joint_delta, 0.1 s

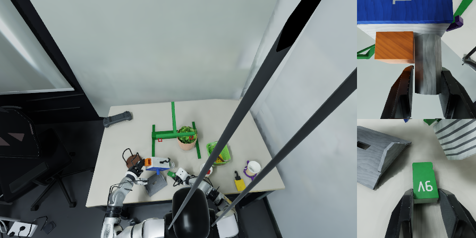R joints -33 -20 41 -1 26 34 11, 293 54 9, 47 73 -50, 84 -54 1, 26. L joints 1 70 17 -11 62 -31 -5, 328 230 176, 89 -37 -26, 9 70 -70, 24. Camera -59 41 1023, 62 -3 -78, -6 -100 -1

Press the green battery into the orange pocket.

R500500500500500500500474 L498480493366583572406476
